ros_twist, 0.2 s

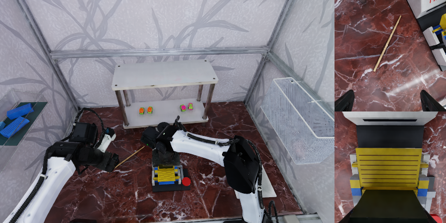R 264 8 101, 18 0 -98, -1 -100 0, 64. L 252 248 183, 41 -19 -89, -42 -91 1, 87. Camera -116 22 828, 70 -4 -72, -6 -100 0

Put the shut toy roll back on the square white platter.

right_twist: {linear: {x: 0.000, y: -0.002, z: 0.000}, angular: {x: 0.00, y: 0.00, z: 0.00}}
right_gripper: {position: 0.054}
left_twist: {linear: {x: 0.000, y: 0.000, z: 0.000}, angular: {x: 0.00, y: 0.00, z: 0.00}}
left_gripper: {position: 0.088}
